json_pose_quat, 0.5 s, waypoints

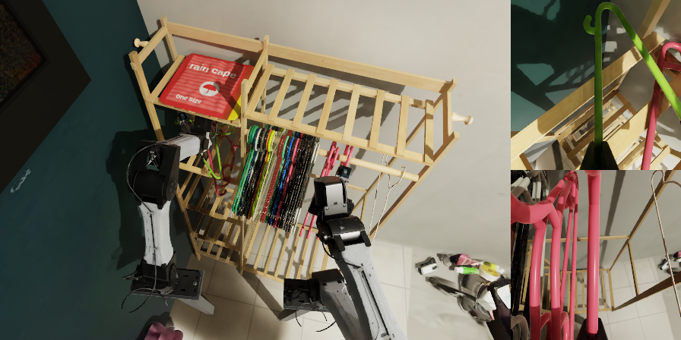R 239 -238 194, 68 -24 -70, -32 -95 2, 5. L 507 251 46, 54 40 -74, 61 -79 2, 7. Camera -121 -35 921, 51 3 -86, 8 -100 1
{"right": {"position": [0.239, -0.238, 0.194], "rotation": [0.073, 0.910, -0.143, 0.383], "gripper": 0.005}, "left": {"position": [0.507, 0.251, 0.046], "rotation": [0.109, -0.881, -0.303, -0.347], "gripper": 0.007}}

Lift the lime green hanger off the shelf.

{"right": {"position": [0.244, -0.225, 0.170], "rotation": [0.055, 0.915, -0.123, 0.380], "gripper": 0.000}, "left": {"position": [0.503, 0.248, 0.061], "rotation": [0.112, -0.875, -0.307, -0.358], "gripper": 0.000}}
